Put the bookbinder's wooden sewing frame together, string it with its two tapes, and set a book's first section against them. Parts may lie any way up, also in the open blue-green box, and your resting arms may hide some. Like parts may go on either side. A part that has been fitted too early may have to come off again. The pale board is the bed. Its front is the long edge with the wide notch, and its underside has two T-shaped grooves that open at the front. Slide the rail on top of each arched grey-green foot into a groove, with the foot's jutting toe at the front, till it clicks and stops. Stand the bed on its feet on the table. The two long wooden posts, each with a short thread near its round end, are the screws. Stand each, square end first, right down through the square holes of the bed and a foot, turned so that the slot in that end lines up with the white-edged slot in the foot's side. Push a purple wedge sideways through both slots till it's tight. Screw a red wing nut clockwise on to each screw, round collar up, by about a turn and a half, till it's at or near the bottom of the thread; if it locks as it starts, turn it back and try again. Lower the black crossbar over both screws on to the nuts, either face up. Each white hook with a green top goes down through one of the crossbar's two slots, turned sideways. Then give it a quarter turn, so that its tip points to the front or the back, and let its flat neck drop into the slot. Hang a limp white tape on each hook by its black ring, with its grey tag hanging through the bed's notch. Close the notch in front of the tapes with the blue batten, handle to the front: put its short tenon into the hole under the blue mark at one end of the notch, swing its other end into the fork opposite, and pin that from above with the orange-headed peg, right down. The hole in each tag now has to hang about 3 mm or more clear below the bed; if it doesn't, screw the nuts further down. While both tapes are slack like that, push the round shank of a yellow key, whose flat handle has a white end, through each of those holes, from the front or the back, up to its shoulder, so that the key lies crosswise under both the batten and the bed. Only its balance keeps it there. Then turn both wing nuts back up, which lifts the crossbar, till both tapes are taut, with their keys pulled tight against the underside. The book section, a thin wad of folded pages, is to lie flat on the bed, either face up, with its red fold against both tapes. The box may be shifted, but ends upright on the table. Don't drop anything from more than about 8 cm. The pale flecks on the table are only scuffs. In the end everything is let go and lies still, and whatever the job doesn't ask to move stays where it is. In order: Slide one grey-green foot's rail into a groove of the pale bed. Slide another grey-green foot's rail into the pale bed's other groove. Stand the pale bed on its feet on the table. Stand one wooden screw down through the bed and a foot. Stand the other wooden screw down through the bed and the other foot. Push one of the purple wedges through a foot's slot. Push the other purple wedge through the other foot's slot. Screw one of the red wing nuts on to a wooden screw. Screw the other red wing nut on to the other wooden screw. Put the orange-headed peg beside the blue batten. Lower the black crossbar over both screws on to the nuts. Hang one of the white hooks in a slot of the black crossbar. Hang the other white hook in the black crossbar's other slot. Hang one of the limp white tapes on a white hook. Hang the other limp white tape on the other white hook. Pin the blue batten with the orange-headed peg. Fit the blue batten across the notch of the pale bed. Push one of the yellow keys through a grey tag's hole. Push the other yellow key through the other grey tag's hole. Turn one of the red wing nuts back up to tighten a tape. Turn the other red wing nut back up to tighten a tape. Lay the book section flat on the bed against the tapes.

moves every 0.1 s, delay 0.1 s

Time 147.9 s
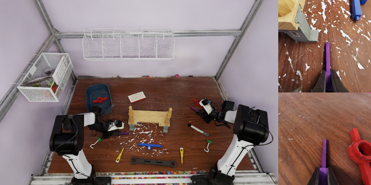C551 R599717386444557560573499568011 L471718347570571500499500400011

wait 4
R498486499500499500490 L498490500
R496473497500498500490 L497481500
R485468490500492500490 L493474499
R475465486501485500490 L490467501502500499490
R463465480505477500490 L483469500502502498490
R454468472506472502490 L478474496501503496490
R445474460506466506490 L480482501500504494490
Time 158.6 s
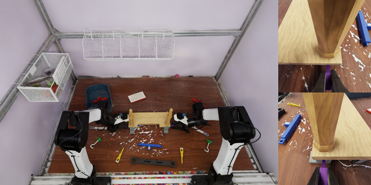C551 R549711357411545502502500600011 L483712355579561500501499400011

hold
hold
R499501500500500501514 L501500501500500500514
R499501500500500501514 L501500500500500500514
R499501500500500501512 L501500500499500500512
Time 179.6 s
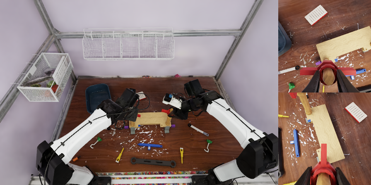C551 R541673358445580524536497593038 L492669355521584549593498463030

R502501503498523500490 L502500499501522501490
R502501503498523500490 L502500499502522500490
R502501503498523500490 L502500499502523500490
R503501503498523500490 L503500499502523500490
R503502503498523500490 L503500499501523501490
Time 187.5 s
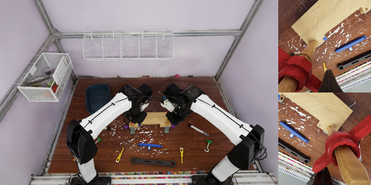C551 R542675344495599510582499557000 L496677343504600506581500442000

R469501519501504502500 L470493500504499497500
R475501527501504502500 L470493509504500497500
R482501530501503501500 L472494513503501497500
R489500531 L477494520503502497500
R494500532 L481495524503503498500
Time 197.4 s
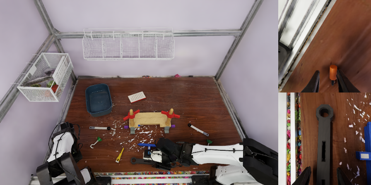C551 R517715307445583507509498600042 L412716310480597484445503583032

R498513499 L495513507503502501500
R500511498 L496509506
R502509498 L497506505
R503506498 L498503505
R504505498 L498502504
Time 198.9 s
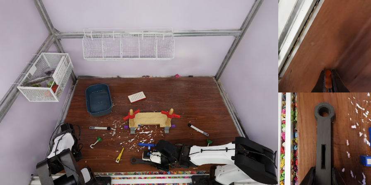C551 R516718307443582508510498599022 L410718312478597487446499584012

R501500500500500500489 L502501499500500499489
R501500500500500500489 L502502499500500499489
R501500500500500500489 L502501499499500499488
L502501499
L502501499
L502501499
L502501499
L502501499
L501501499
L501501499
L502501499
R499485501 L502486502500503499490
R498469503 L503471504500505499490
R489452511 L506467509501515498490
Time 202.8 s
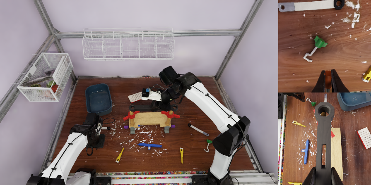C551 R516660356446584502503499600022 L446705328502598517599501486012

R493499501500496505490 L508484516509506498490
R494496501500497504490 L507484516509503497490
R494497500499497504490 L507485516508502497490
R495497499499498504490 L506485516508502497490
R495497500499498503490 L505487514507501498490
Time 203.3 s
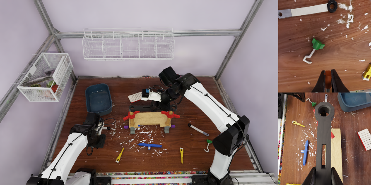C551 R515660356444583501502499600022 L447703330503598520598501482012

R497498501 L504492509505501498490
R498499501 L502496504
hold
R500497500
R500497500
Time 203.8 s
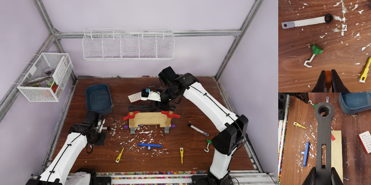C551 R515660357442582500500500600022 L448701332505597524598500481012

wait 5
R500502498
R498504497501499499490
R498506497
R499508498
R499509498
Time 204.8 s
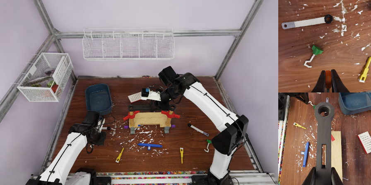C551 R515661356442582500500500600022 L448701332505597525598500481012

R499508499
R499505499
R499504499
R499504499
R499503498
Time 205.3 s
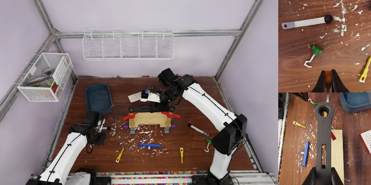C551 R514664357443582499500502600022 L448701332505597525598500481012

R500501498503499500490
R500499499503499500490
R500497499503499501490
R500497499503500501490
R500497499503500501490
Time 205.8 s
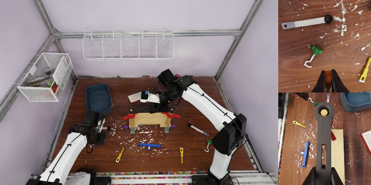C551 R514665357443582498500502600022 L448701332505597525598500481012

R500496499503500501490
R500494499503500501490
R500495499
R500498499
hold
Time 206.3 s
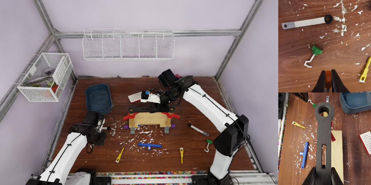C551 R514663356442581501500499600022 L448701332505597525598500481012

R501503500
R501503500
R500502500
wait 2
R500504500
R500507500
R500507499
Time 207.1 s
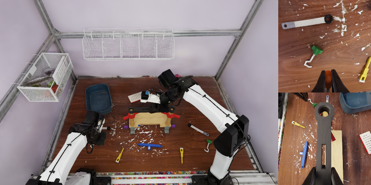C551 R514665356442582501500499600022 L448701332505597525598500481012

R500507500
R500506500
R500505500
R500505500
R500504500
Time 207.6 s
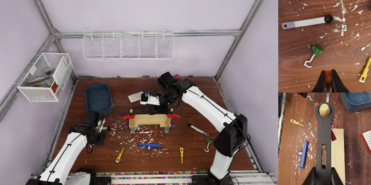C551 R514669356443582500500500600022 L448701332505597525598500481012

R500503500
hold
hold
hold
hold
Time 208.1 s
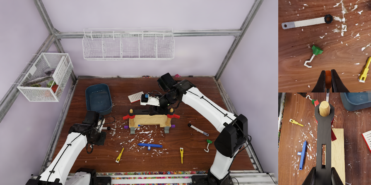C551 R514670356443582500500499600022 L448701332505597525598500481012

R500500499501500500514
R500500499501500500514
R500500500501500500511
hold
hold
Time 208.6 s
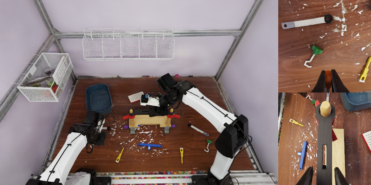C551 R514670356442582501499499600034 L448701332505597524598500481012

hold
R503497501499500500500 L503483505500501500490
R506493502 L506466511500502500490
R508491502 L511445516501504500490
R507488501 L513436513500505500490
R509487502 L512442503497504501490
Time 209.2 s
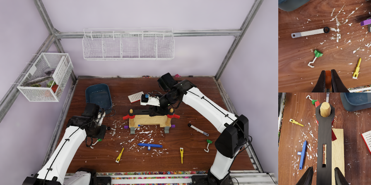C551 R515668356443582501499498600034 L452684339507595529597500477012

R509486501 L510450495494503501490
R511484501498502501500 L516455492493505501490
R512483501498503500500 L523454493493507502490
R520478507495510500500 L535461500494510502490
R527473512494518500500 L542471505494511502490
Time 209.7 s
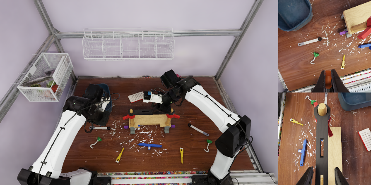C551 R518664358443582503502498600034 L462660343511595528594500465012

R534472518491527500500 L541489506494510503490
R538474519489533500500 L538498506495509503490
R541478518487536500505 L545503505497510502490
R543482517487538501505 L557503507499512501490
R546492515485538499500 L569506504500513501490
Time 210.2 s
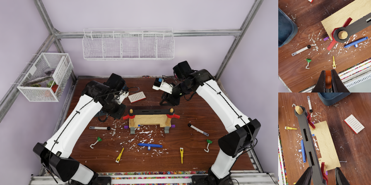C551 R532654365445582516538507592039 L482657345514597521585499447012

R548500515484538498500 L574509501500514501490
R550514514482536496500 L574511495501513500490
R551525513480535495500 L573512492502512499490
R551536508479532493500 L568512487502511499490
R551545503477529492500 L564512485502510499490
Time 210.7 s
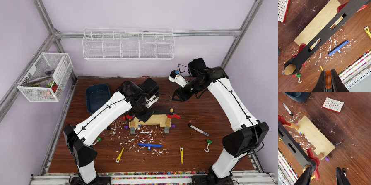C551 R551657371457587522574520564039 L513661341518597516569499428012

R553551497476529491505 L559517482502508499490
R556554494475529491505 L556522478502508499490
R558556488473530491500 L555534478501507499490
R558555485474530491500 L556543481502507499490
R556555478472530491500 L548548488502504498490
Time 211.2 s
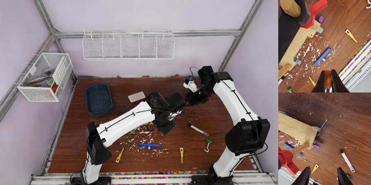C551 R572675368471595511593525527043 L536671330521597513557499418012

R555555472471530491500 L539552493502502499490
R552551466471530491500 L529556495502501499490
R551548460471530491500 L527558496502501498490
R547545454470529491506 L521558493502501498490
R545542450469529492506 L519557491502501497490
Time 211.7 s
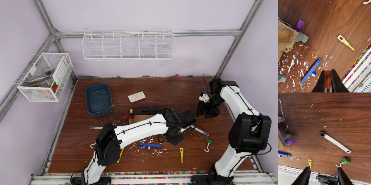C551 R593692356480598490597518484046 L546691325520597512552500414012

R538537449470527493500 L516554490502501497490
R532532448471525493500 L514552490502501496490
R522523455476519495500 L512544493502501496490
R515517462479514496500 L510539494502500497490
R509510474484509498500 L509532497502499497490
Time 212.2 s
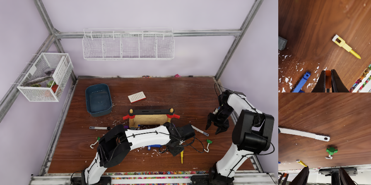C551 R604703341481594471589504454049 L548709320521597511548499413012

R505507481487505499500 L507530498
R502504485489503500500 L503527499
R501504485490503501500 L501524500
R501504485490502501500 L500518501
R500504486490502501500 L499514500
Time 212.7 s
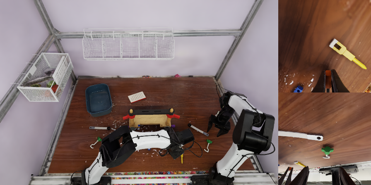C551 R605704340481593469587501451049 L550715319524596512548499412012

R500503487491502501500 L498511500
R500501490494501501500 L497512499
R500499494497501501500 L496512499
R500499497 L496512499
L496511499
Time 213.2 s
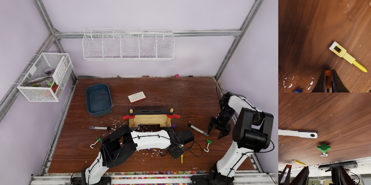C551 R605705336480590462586498449049 L551717320525596513549499413012

L497507499
L499502499
hold
hold
hold
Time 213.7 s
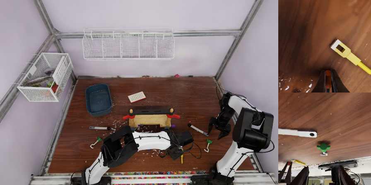C551 R605705336479590462586498449049 L550719319523596513550500413012

hold
hold
L500499500500501500522
L500499500500501500522
L500499500500501500517
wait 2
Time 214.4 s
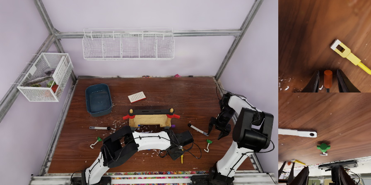C551 R605705336479590462586498449049 L550719319523596513550500413032

hold
R499500501500499500500 L499489499
R498500502 L497479498
R498500502 L494463501
R498500502 L492446503501499499500
L497434513504499493500
L500431521506499489500
L498437527507499489500
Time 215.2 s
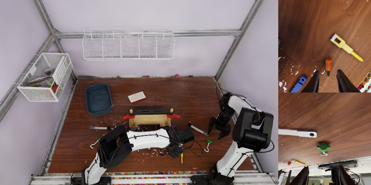C551 R605705336479590462586498449049 L548706320525596514549500413032

L496443533508499489500
R500499502 L495445534509499489500
R500499501 L494443532510499488500
L495439531512499488500
L495437531512499487500
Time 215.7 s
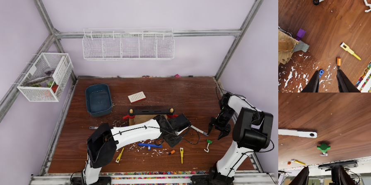C551 R605705336479590462586498450049 L545690331534591522551502414032

L493436531513499487500
L490437531513499487500
L488436530514499487505
L488435529514499487505
L483441531514497490500
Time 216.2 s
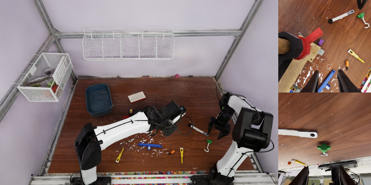C551 R605705336480590462586498450049 L540674340543584533552507415037

L477448534513496492500
L469462535511494496500
L463472535509493500500
L459478532507493502500
L456484529506493504500
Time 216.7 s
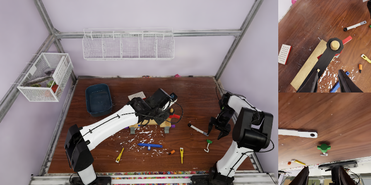C551 R605705336480590462586498450049 L529665353541579545559514420037

L454486526505493505500
L452487524505492506500
L450489521504492506500
L449491519503492507500
L448491516503493507505
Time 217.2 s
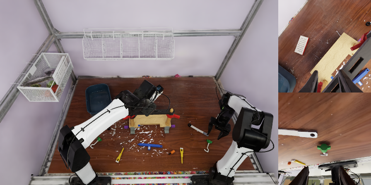C551 R605705336480590462586498450049 L512664364529581551566522428037

L448490514503493507505
L448491512503493507500
L447490510502493507500
L450491508502493507500
L452492506501493507500
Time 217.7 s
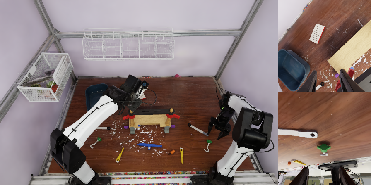C551 R605705336480590462586498450049 L492663370516583554571529435041

L457504501497495509500
L461515497494495510500
L463526492489496511500
L465532490486497511500
L465535488485497511500
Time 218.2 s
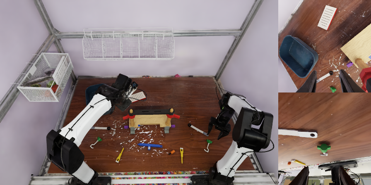C551 R605705336480590462586498450049 L477669370502588547571532437041

L465540487483497511500
L465541483481497511505
L465538481480497511505
L465536478480497510500
L464535474479497510500
